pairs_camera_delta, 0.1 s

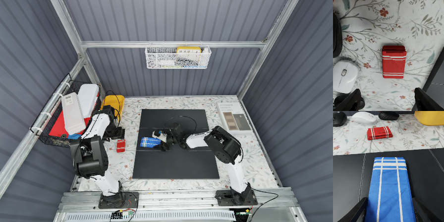R -69 203 928, -87 23 44, 11 -78 62, 62. L -309 174 877, -5 63 78, 99 -7 12, 78. Camera 887, 1 -63 -78

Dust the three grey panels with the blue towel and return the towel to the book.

R: position x=+43 y=+3 z=-2 rotation rx=-0.2 ry=+0.5 rz=-1.2 grip=-7 | L: position x=+0 y=+0 z=+0 grip=+1
